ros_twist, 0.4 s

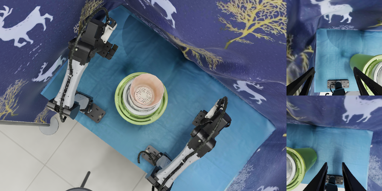R 275 -245 306, 46 6 -89, 7 -100 -3, 36. L 275 273 300, 44 -2 -90, 0 -100 3, 93. Camera 72 -69 1690, 8 6 -99, 59 -80 0

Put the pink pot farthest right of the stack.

right_twist: {linear: {x: -0.069, y: 0.206, z: 0.042}, angular: {x: 0.28, y: -0.03, z: 0.24}}
right_gripper: {position: 0.035}
left_twist: {linear: {x: 0.000, y: 0.000, z: 0.000}, angular: {x: 0.00, y: 0.00, z: 0.00}}
left_gripper: {position: 0.093}
